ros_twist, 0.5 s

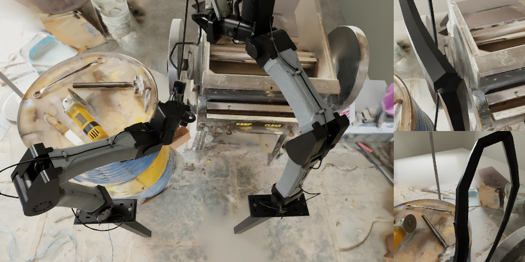R 433 -20 463, 59 79 -16, 81 -59 1, 5. L 313 37 242, 92 -23 -32, -28 -95 -11, 5. Camera -157 6 880, 48 -3 -88, -4 -100 2

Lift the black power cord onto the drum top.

right_twist: {linear: {x: 0.008, y: -0.004, z: -0.003}, angular: {x: 0.00, y: -0.01, z: -0.01}}
right_gripper: {position: 0.000}
left_twist: {linear: {x: 0.003, y: -0.002, z: 0.048}, angular: {x: 0.03, y: 0.01, z: 0.02}}
left_gripper: {position: 0.000}
